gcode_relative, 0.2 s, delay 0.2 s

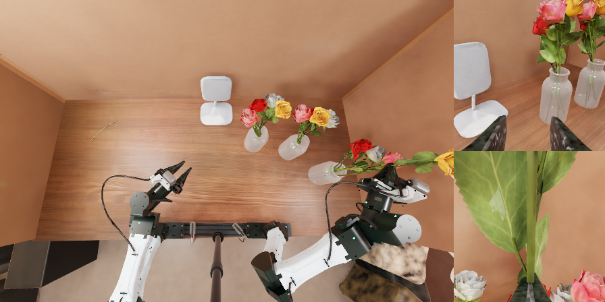R 242 -496 480, 89 -46 1, -46 -89 -6, 1. L 259 114 302, 73 -68 -2, -68 -73 1, 34. Camera 149 -7 998, 24 -4 -97, 1 -100 4

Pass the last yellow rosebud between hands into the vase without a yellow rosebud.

T1 G91 G1 X19.2 Y-12.5 Z-5.1 A0.4 B0.1 C-0.1 S0.0
T2 G91 G1 X0.0 Y0.0 Z0.0 A0.0 B0.0 C0.0 S34.2
